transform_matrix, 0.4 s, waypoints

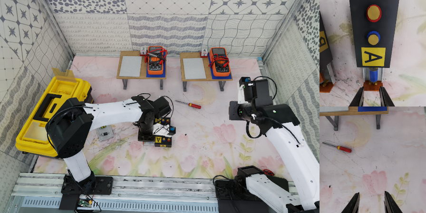R 258 -273 213, 58 0 -81, 0 -100 1, 36. L 202 72 58, 2 0 -100, -100 1 -2, 24. Camera -143 -3 863, 53 3 -85, 3 -100 -2
right matrix: 0.815 0.004 0.580 0.258 0.006 -1.000 -0.002 -0.273 0.580 0.005 -0.815 0.213; gripper: 0.036
left matrix: -0.011 -1.000 0.024 0.202 -1.000 0.011 0.004 0.072 -0.004 -0.024 -1.000 0.058; gripper: 0.024

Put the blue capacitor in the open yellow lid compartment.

right matrix: 0.814 0.003 0.580 0.258 0.006 -1.000 -0.002 -0.273 0.580 0.005 -0.814 0.213
left matrix: -0.021 -1.000 0.004 0.203 -1.000 0.021 0.007 0.069 -0.007 -0.004 -1.000 0.026
